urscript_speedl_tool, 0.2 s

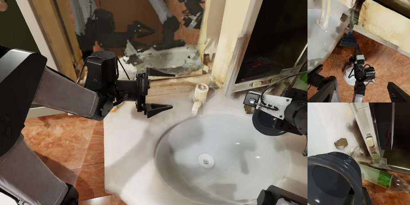R 349 393 345, 23 58 78, 22 -82 54, 11. L 41 370 372, 99 11 9, 5 -85 52, 85. Camera 543, 0 74 67, 100 0 0

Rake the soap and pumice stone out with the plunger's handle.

speedl(in_tool([-0.010, -0.063, -0.038, 0.12, -0.02, 0.06]), a=5) # right
rq_move(255) # right
speedl(in_tool([0.000, 0.000, 0.000, 0.00, 0.00, 0.00]), a=5) # left
rq_move(18) # left
